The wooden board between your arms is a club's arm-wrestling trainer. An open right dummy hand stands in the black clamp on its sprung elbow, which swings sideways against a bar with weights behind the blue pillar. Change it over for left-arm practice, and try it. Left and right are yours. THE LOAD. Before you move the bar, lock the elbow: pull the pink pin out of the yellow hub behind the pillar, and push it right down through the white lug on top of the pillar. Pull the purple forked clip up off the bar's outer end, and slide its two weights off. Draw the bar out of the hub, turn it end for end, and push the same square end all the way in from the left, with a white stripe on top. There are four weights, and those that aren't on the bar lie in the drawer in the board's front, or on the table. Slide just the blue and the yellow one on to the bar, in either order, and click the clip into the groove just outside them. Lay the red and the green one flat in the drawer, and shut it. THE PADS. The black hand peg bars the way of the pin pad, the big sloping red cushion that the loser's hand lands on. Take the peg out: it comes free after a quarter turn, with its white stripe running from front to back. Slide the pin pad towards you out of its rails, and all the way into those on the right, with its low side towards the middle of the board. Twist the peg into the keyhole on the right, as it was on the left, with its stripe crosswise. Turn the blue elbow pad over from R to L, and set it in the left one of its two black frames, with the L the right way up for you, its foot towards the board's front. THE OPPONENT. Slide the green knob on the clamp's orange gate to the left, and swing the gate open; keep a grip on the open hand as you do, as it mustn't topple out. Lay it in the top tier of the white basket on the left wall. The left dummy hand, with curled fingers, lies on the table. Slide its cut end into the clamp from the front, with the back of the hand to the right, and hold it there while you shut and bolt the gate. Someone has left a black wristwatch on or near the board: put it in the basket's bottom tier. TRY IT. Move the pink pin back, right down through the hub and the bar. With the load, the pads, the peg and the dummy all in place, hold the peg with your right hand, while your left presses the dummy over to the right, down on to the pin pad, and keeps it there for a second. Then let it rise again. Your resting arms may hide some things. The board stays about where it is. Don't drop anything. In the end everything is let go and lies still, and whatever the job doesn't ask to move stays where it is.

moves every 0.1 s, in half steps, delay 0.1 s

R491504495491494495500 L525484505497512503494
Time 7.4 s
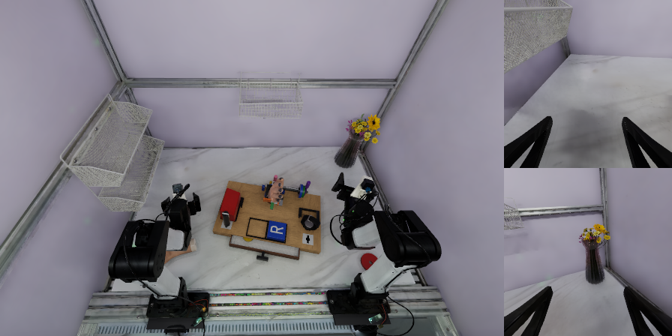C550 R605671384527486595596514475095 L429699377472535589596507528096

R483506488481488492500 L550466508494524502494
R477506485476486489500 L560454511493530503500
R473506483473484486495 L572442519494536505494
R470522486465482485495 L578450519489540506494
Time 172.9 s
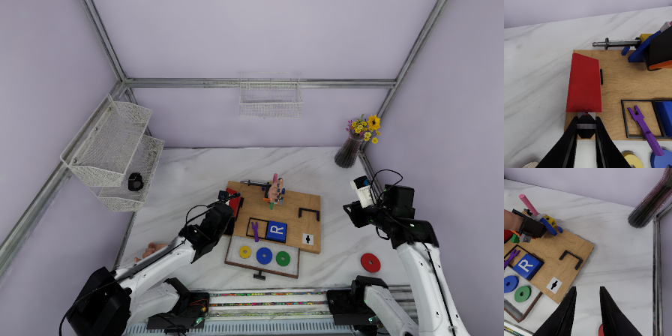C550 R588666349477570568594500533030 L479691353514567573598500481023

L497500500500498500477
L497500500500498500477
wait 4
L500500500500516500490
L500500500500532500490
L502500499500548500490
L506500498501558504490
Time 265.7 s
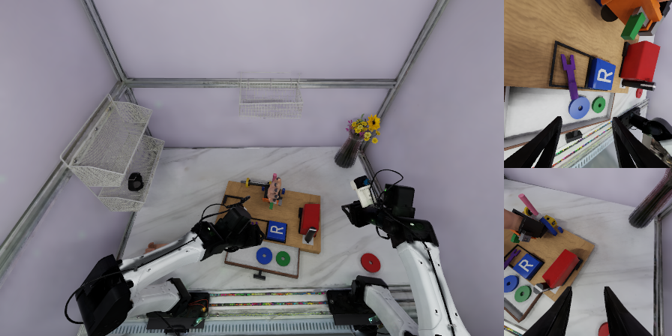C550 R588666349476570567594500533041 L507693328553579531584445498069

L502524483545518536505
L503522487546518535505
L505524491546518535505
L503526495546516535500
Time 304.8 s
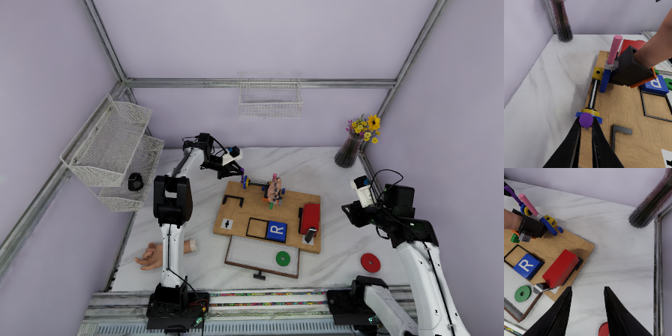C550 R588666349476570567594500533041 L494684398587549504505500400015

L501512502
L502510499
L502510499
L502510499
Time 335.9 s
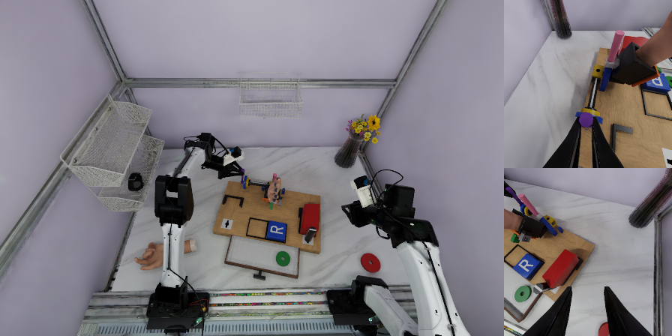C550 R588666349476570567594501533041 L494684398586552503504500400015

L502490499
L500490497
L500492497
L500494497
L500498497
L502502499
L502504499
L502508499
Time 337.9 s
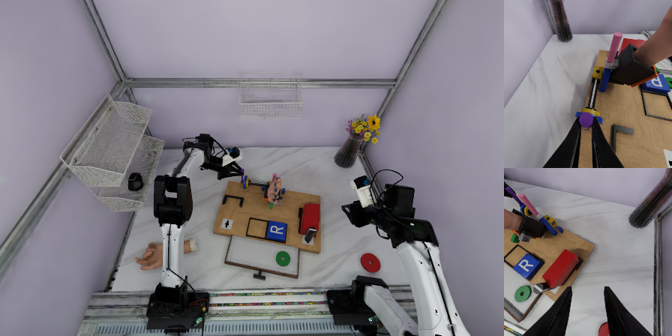C550 R588666349476570567594501533041 L494684398587549503504500400015

L499508498
L500508500
L500508500
L500506500
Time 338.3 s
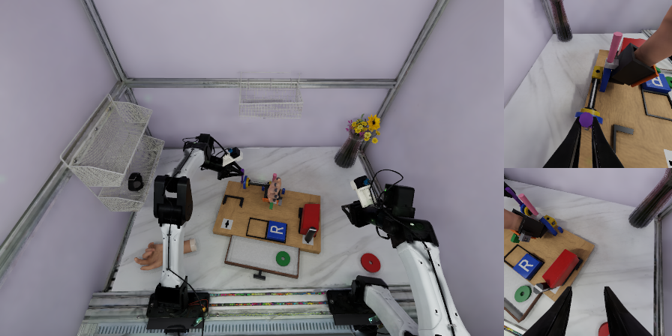C550 R588666349476570567594501533041 L494684398587549504504501400015

L498506501
L500506500
L498506501
L498506501
L498506501
L498506501
L500506500
L500510500
L498514501
L500518500
L500522500
L499524498
L499528498
L499528498
L500528500
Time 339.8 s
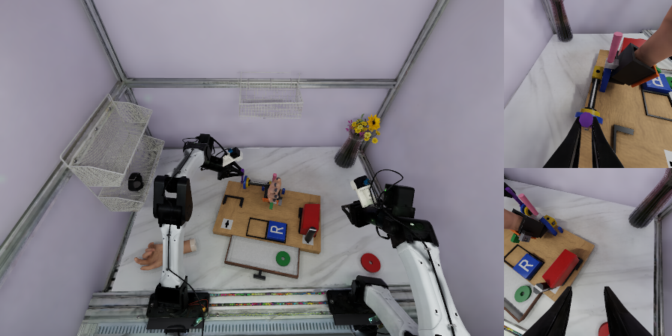C550 R588666349476570567594501533041 L494684398587549504504501400015

L500528500
L500528500
L499528498
L500528500
L500528500
L499528498
L499528498
L500528500
L500528500
L500528500
L500528500
L499520498
L499512498
L499506498
L500498500
L498490501
L498482501
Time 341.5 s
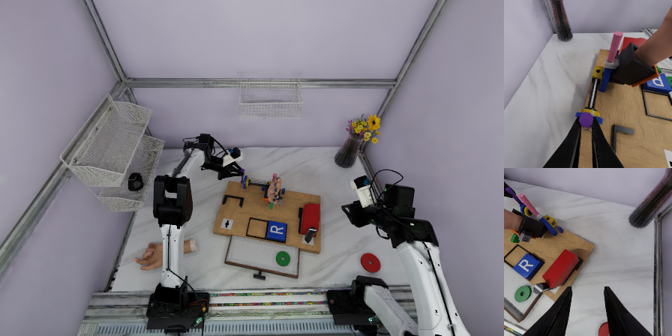C550 R588666349476570567594501533041 L494684398586550504504501400015

L496476501
L496470501495498494490
L493470501497498493490
L494470499497500490490
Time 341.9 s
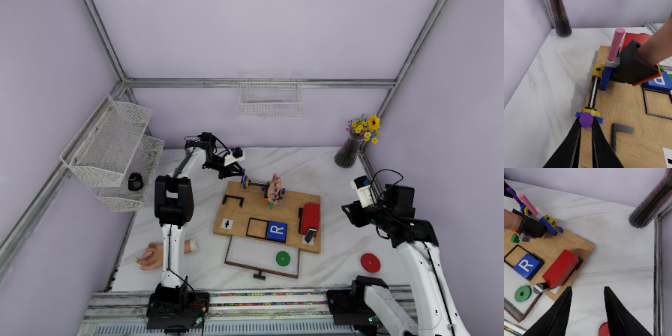C550 R588666349476570567594501533041 L495684398584554504504501400015

L496472501497500490490
L496476501496500488490
L497478500497500487490
L497480500497500487490
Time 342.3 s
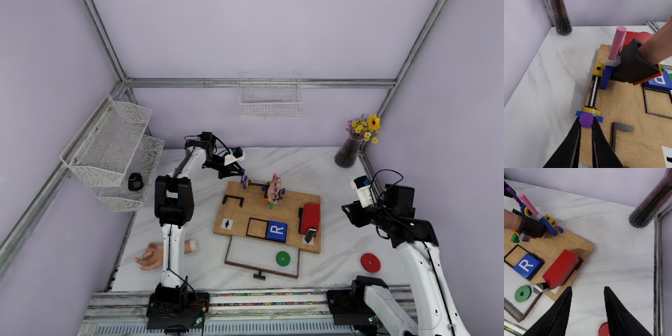C550 R588666349476570567594501533041 L494684398583555504504501400015

L497484500497500487490
L497486500497500487490
L497486500497500487490
L497486500497500487490
L497486500497500487490
L497486500497500487490
L502486499497500487490
L503486497497502487490
L503486497498502488490
L505486496498502491490
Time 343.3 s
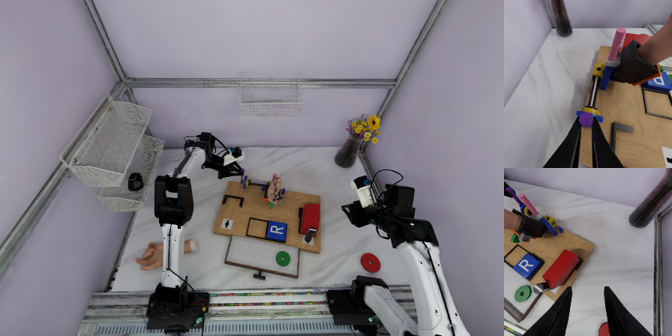C550 R588666349476570567594501533041 L494684398585553504505500400015

L505488496501502494490
L503488497
L503490497
L502492499
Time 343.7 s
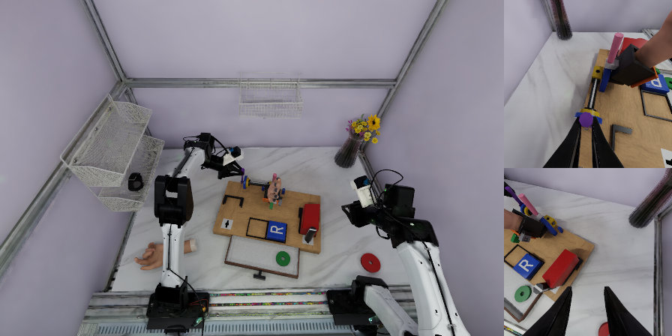C550 R588666349476570567594501533041 L494684398586551503504499400015

L500494500
L498494501
L498494501
L500494500
L500496500
L500496500
L498496501
L498496501
L500496500
L500496500
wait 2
L502496499
L502496499500500500490
L502500499
L500504500
L500506500
L500510500
L502512499
L502516499
L500514500
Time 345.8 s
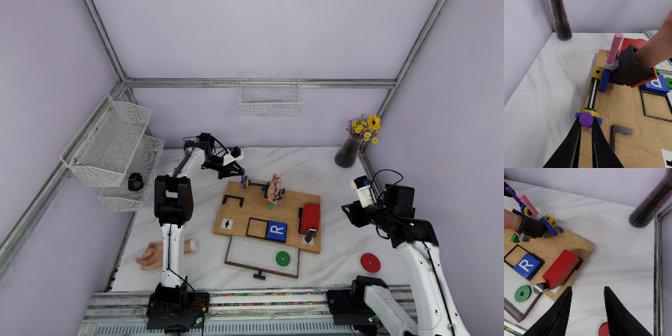C550 R588666349476570567594501533041 L494684398586550503504499400015

L502510499
L500510497
L500510497
L500510497
L500510497
L502510499
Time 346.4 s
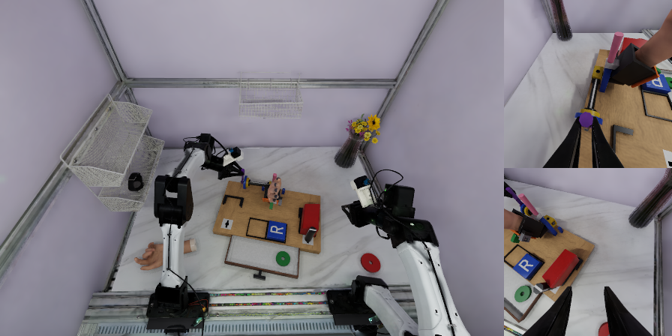C550 R588666349476570567594501533041 L494684398587550504504500400015

L500510500
L500508500
L500508500
L500508500
L500508500
L500508500
L500498500
L499490498
L497480500
L497472500
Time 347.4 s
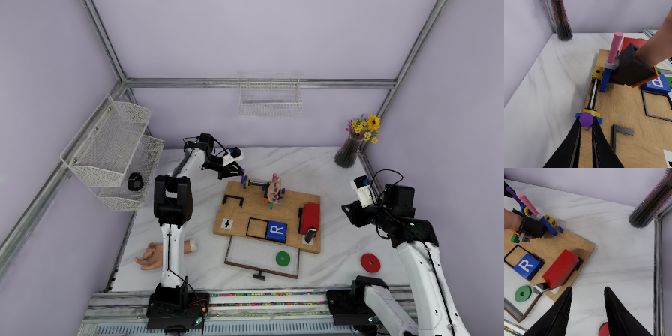C550 R588666349476570567594501533041 L494684398587550504504500400015

L497472500
L498478501
L498486507
L499490508
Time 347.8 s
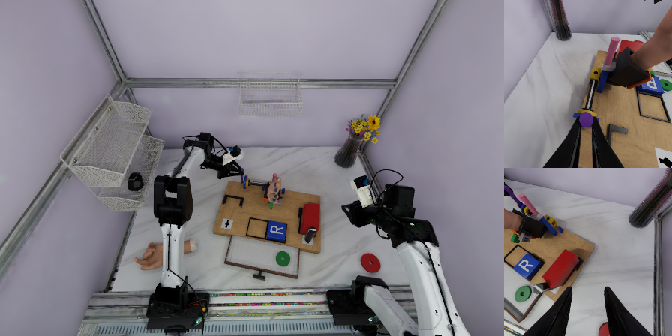C550 R588666349476570567594501533041 L494683397586550502504497400015

L498494510
L498496510507500499490
L499498511507500499490
L499502511
L499502508
L499502508
L498502507
